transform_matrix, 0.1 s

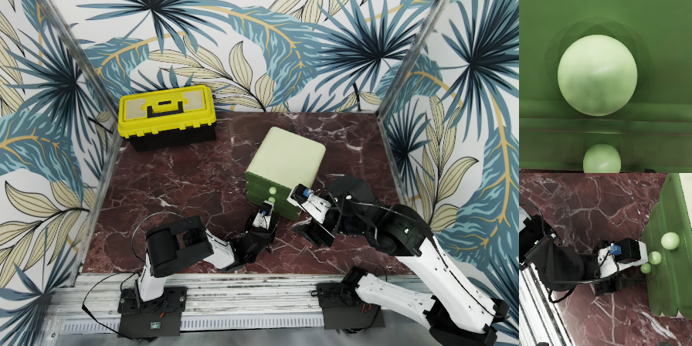R 141 -130 302, 33 59 -74, 87 -49 1, 58. L 260 -61 46, 85 -40 -35, -42 -91 0, 45. Camera -111 -10 962, 50 -2 -86, -3 -100 1
right matrix: 0.359 0.872 0.334 0.141 0.645 -0.490 0.586 -0.130 0.674 0.005 -0.738 0.302; gripper: 0.058
left matrix: 0.318 -0.422 0.849 0.260 -0.144 -0.907 -0.396 -0.061 0.937 0.004 -0.349 0.046; gripper: 0.045

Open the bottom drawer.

right matrix: 0.359 0.872 0.334 0.141 0.645 -0.490 0.586 -0.130 0.675 0.005 -0.738 0.302; gripper: 0.057
left matrix: 0.314 -0.452 0.835 0.268 -0.164 -0.892 -0.422 -0.067 0.935 -0.004 -0.355 0.042; gripper: 0.044
